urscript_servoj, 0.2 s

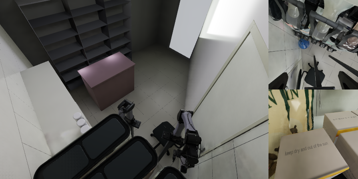R joints -12 91 36 34 23 8, 403 -379 343, 75 -56 -35, -59 -81 1, 61. L joints 13 78 98 -84 7 11, 278 273 514, 44 -2 -90, -1 -100 1, 92. Camera 554 42 1526, -59 -25 -77, -39 92 0
servoj([-0.2054, 1.5847, 0.6227, 0.5909, 0.4019, 0.1374]) # right
rq_move(87) # right
servoj([0.2184, 1.3537, 1.7061, -1.4657, 0.1259, 0.1978]) # left
rq_move(0) # left

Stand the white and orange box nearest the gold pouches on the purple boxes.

servoj([-0.2018, 1.5390, 0.6430, 0.5117, 0.4040, 0.1447]) # right
rq_move(103) # right
